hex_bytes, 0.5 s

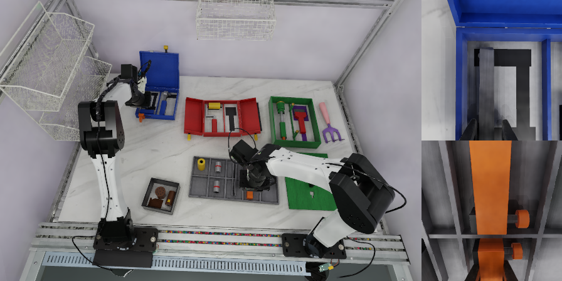R 162 829 291, 0 100 1, 100 1 -8, 19. L -274 829 677, 5 89 45, 100 -2 -7, 23. Camera 853, 2 86 51, 100 -2 0

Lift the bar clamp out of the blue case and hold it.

8067FD7B183E83D800FFF8447F17AA7F683C807FFF
